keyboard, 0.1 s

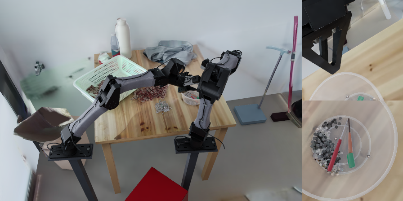R 318 910 965, -33 88 33, 72 0 69, 25. L 235 885 921, 86 48 15, -13 50 -85, 34. Camera 1064, 0 73 68, 100 0 0

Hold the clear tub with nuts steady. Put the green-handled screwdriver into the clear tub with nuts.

L> r1
